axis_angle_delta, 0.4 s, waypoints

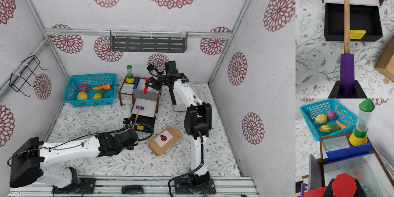R 524 -64 229, 37 77 -51, 90 -43 0, 23. L 210 33 115, 59 -22 -77, -23 -97 11, 18. Camera -147 -51 881, 64 -1 -77, 0 -100 2

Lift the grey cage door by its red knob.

right position: 0.0 0.2 1.5; rotation: 0.56 -0.82 -0.13 1.0; gripper: 0.6
left position: 0.0 0.2 0.3; rotation: -0.28 -0.89 0.36 0.5; gripper: 0.4
